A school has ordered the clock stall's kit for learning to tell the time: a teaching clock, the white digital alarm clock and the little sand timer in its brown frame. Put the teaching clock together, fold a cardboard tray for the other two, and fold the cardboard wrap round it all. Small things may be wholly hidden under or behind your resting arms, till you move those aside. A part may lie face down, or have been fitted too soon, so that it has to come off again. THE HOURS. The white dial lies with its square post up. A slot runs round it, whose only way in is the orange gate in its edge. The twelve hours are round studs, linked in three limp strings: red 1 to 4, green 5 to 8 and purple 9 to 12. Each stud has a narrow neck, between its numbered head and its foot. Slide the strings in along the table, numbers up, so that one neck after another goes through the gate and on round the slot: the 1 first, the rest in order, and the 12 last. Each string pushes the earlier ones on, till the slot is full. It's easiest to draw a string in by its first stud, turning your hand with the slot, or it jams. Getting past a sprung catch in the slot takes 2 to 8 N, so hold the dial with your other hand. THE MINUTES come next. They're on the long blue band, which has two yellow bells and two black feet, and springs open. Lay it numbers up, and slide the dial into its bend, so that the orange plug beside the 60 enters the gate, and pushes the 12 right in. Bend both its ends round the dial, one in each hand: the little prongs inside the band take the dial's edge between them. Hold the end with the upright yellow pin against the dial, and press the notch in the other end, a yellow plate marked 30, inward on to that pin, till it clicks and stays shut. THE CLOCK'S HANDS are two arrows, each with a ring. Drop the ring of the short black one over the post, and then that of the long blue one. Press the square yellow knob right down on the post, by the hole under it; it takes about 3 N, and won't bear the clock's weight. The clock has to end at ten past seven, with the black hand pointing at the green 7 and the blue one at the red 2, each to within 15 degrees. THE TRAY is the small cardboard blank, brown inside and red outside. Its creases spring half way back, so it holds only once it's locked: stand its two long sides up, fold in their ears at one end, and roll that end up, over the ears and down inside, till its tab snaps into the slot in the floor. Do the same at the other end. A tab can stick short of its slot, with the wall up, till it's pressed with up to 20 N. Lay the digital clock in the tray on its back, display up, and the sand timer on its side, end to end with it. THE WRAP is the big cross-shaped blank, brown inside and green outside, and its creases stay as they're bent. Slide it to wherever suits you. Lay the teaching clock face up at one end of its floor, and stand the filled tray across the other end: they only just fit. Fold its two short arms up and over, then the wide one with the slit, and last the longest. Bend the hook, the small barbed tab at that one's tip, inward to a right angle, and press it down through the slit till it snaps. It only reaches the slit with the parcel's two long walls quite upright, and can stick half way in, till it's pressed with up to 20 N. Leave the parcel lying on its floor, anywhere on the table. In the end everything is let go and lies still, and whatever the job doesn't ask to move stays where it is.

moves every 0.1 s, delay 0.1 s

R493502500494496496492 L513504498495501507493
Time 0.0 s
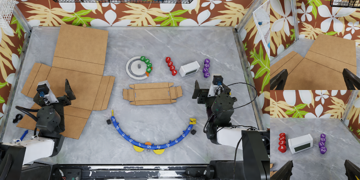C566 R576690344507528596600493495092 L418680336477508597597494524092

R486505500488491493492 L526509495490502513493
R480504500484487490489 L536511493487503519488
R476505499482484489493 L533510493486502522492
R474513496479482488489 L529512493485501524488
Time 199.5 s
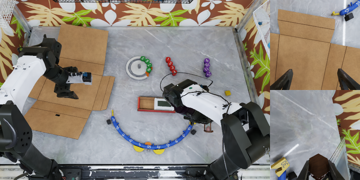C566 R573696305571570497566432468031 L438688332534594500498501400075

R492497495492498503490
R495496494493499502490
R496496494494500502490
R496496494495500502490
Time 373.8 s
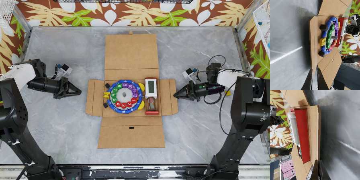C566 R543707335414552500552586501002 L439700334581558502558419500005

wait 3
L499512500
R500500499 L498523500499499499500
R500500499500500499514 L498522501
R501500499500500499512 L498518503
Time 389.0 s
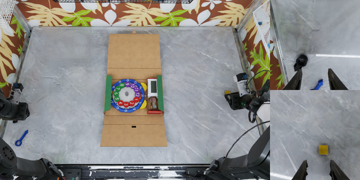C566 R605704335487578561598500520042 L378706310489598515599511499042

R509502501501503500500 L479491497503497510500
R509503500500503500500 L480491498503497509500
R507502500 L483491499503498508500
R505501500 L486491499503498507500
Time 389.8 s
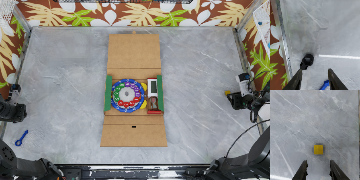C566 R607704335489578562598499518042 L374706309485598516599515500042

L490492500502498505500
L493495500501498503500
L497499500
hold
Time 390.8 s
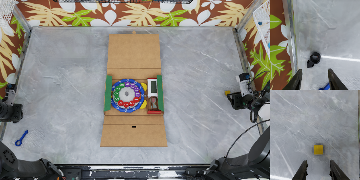C566 R608704335489578562598500518042 L371705309481597517598519502042

L499525504500507488500
L499520507501507491500
L499515510502506495500
L499509510503505497500
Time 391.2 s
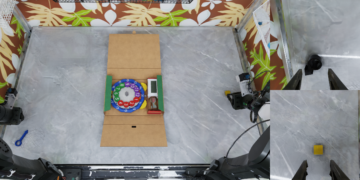C566 R608704335489578562598500518042 L370712308490598515599510499042

L500507509503503498500
L501505507502503498500
L502505505501502498500
L503505503500502497500
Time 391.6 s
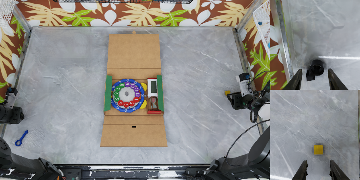C566 R608704335489578562598500518042 L369712309489598518599511498042

L503506503500502497500
L504505503500502497496
L504505503500502497500
L503503503500502497500
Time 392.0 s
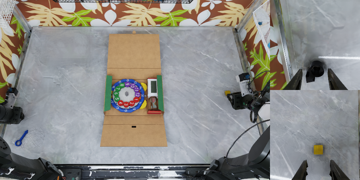C566 R608704335489578562598500518042 L370714309491598517600509497038

L502501502
hold
hold
L500500500500500500462
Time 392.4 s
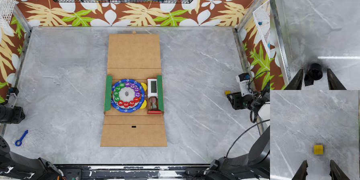C566 R607704335489578562598500518042 L370714310492598518600508496038

L500500499500499500462
L500500499499499500476
L500500499499499500476
L500500499499500500476
hold
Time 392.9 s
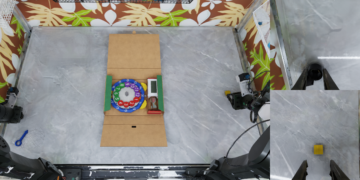C566 R607704335489578562598500518042 L370714310493598518600508496024

hold
L500495499
L500490499
L500481499
L500473499
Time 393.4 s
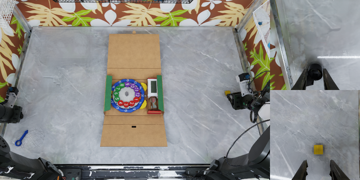C566 R607704335489578562598500518042 L370712310494598517600507496024

L515474502500505502490
L530478505501510503490
L543486505500514503490
L536494501498511502490
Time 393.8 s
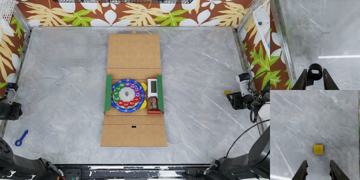C566 R607704335489578562598500518042 L376705313493598520599510487024

L534497499497510502490
L534497500498510503490
L540495501498512504490
L533495500499510504490
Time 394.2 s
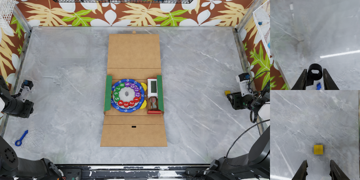C566 R607704335489578562598500518042 L388704315494598518596511473024

L531494500499509504490
L532496500499509504490
L538495501499511504490
L531496500499509503490
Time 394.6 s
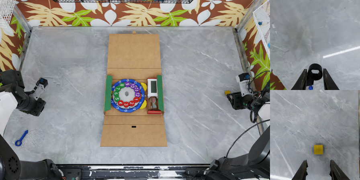C566 R607704335489578562598500518042 L401702318494598519589514457024

L529496499499508503490
L531496500499509504490
L537494502499511505490
L529493502500508504490
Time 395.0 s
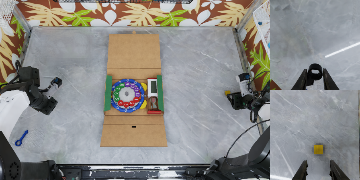C566 R607704335489578562598500518042 L411702319494598517583514447024

L527491504501508504490
L529490507501508504490
L537490509501511504490
L529493507501509503490
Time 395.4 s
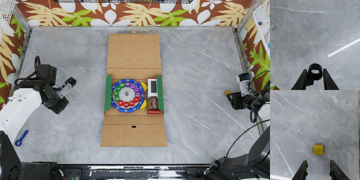C566 R607704335489578562598500518042 L423700321494598519575517436024

L526496505500508503490
L528496505499509504490
L536494508499511505490
L530495506500509504490
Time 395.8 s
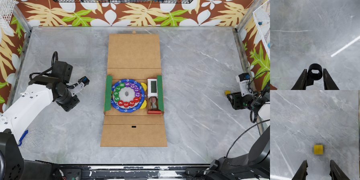C566 R607704335489578562598500518042 L436698324495598519564518425024

L528495505500509504490
L528495505499509504490
L535494508500512505490
L529495505500509504490
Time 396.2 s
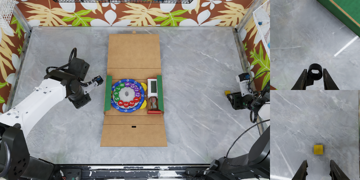C566 R607704335489578562598500518042 L445697326495598519555519419024

L528496504500510504490
L529495505499510504490
L535494508499513505490
L528496505500511504490
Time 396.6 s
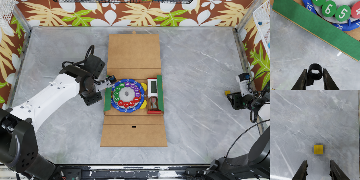C566 R607704335489578562598500518042 L458695330496598519543519412024

L528496503500512505490
L528496503499513505490
L536494508499515506490
L528496504499512505490
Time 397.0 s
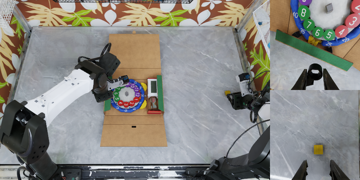C566 R607704335489578562598500518042 L469693332496598520530520407024

L527497502499512505490
L526497502499513506490
L530497505499514506490
L527498504499513505490
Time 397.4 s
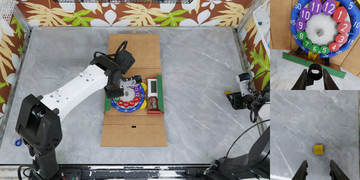C566 R607704335489578562598500518042 L480692335496598520518520404024

L519505500499512505490
L511510499499510505490
L508512499499509505490
L508512501500508504490
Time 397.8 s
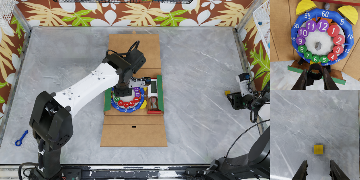C566 R607704335489578562598500518042 L484694335496598519509519402024

L508509502500507503490
L508507502501507503490
L508506503502506502490
L508506503502506502490
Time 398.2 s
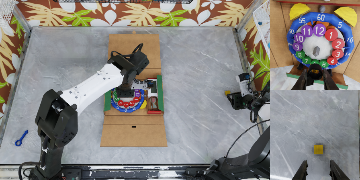C566 R607704335489578562598500518042 L486696335495598518503518402024

L509507503502506502490
L507505504502505502490
L506504504502504501490
L504501503502502501490
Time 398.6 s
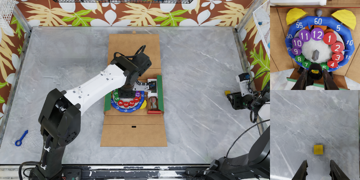C566 R607704335489578562598500518042 L487698335494598518499518402024

L503500503
L503501503
L502502502
L502502502
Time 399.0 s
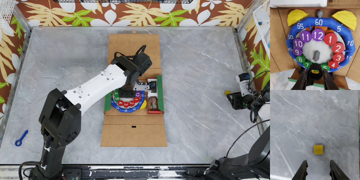C566 R607704335489578562598500518042 L488698336494598519499519402024

L502501501
hold
hold
hold
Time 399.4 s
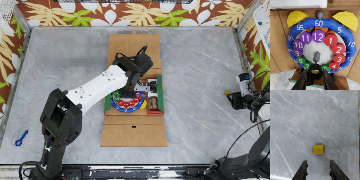C566 R607704335489578562598500518042 L488698336494598520498520402024

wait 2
L501503500
L503507500500499499490
L503511500
L502515499
L500516497
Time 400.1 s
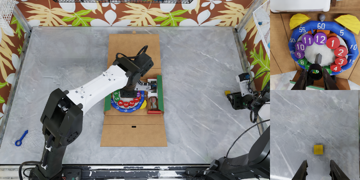C566 R607704335489578562598500518042 L490699337495598521498521402024

L498516496
L498513496
L497510497
L496509497
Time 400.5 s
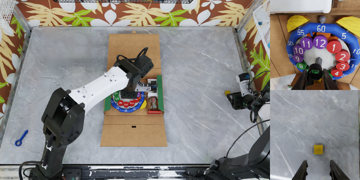C566 R607704335489578562598500518042 L490702337495598521498521402024

L494509497
L493509498
L492508498
L494508498497500498490
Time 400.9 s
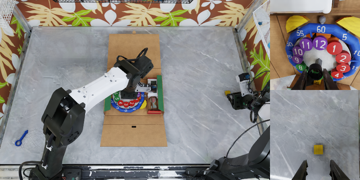C566 R607704335489578562598500518042 L490703337495598522498522402024

L494509497495500495490
L494509497492500492490
L494510497490499489490
L495512497489499486490
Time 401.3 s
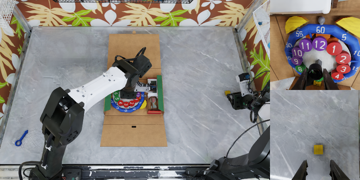C566 R607704335489578562598500518042 L490703337501598518498518402024

L495514497488499485490
L495514497491500489490
L495514497493500494490
L496514496496500498490
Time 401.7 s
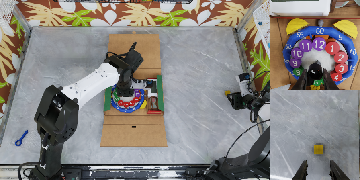C566 R607704335489578562598500518042 L490703337513599511501511401024

L495514497497500500490
L495514497497500500490
L495514497497499500490
L495514497497499500490
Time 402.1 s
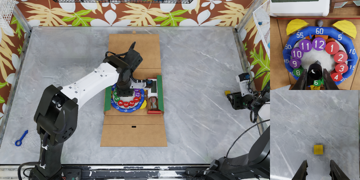C566 R607704335489578562598500518042 L490703337513599510500511401024

L495514497497499500490
L495514497497499500490
L495514497497499500490
L495514497497499500490
L495514497497499500490
L495514497497499501490
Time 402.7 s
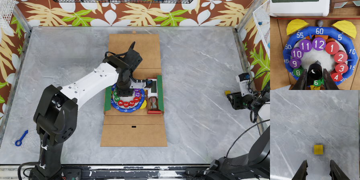C566 R607704335489578562598500518042 L490703337514598510500510401024

L495514497497499501490
L498506499497499501490
L500499500497499501490
L500497500497499501490
L499495500
L495496496
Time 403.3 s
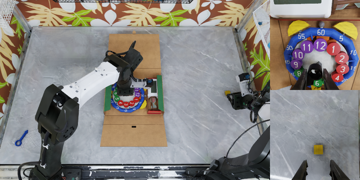C566 R607704335489578562598500518042 L490703338514599510500510400024

L492496495
L491497495
L491497495
L491497495
L491497495
L491497495
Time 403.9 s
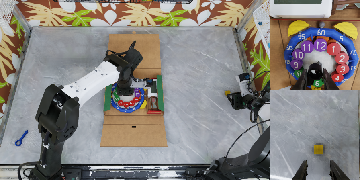C566 R607704335489578562598500518042 L490703338514599509500509400024

L492497495
L494497496
L496497496
L498497497
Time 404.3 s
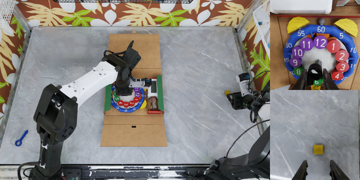C566 R607704335489578562598500518042 L488703338514599508501508400024

L499497498
L503495501
L503494503
L503495503
L503495503
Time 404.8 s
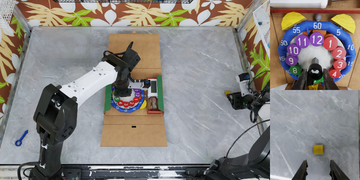C566 R607704335489578562598500518042 L487703336512599506501506400024

L503495503
L503497502
L503497502
L503498502
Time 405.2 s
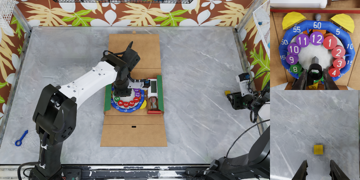C566 R607704335489578562598500518042 L487703336512599507501507400024

L503498502
L503498502
L503498502
L503499502
L502500502
L502500501
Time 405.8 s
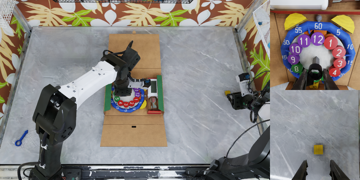C566 R607704335489578562598500518042 L487702337513599508501508400024

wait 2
L500503501
L500504500
L500506500
L500507499
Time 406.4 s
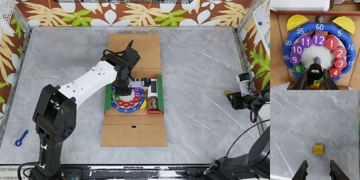C566 R607704335489578562598500518042 L488702337514599509501509400024

L499509499
L499511497
L498511497
L498511496
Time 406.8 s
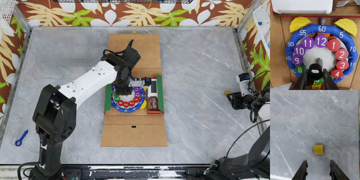C566 R607704335489578562598500518042 L489702338515598510501510401024

L497511495497500502490
L497511494497500502490
L496511494497500502490
L496511495497500502490
L497510495498500502490
L498508496
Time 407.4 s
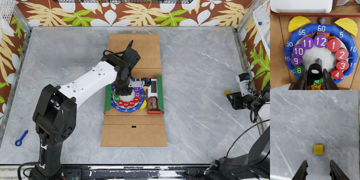C566 R607704335489578562598500518042 L488703337514599509501509400024

L498507498
L499504499
L500503500
L500503500
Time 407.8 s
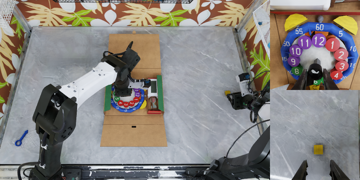C566 R607704335489578562598500518042 L488704337514599509501509400024

L500503500
L499503500
L500503499
L500503499
L500503499
L500502499
L500502500
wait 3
L500497501
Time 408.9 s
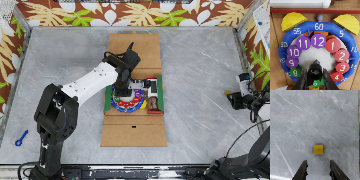C566 R607704335489578562598500518042 L488706337512599507501507400024

L500495501
L500495501
L501498500500500498490
L501501499499500497490
L502502499499500496490
L502503498499501496490
